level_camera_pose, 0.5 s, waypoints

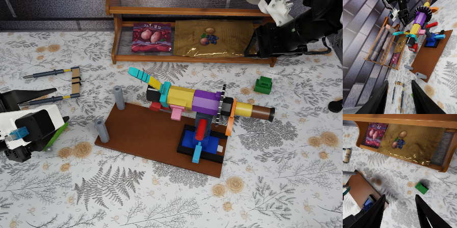R 213 435 502, -38 82 42, 91 25 33, 61. L -191 363 278, 61 30 73, 31 76 -57, 49. Camera 590, 1 81 59, 100 -1 0
R553609376462582542591525533061 L452591319561530573531576443049

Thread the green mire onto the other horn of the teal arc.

R560615374492594532599512490061 L452591319561530573531576443050
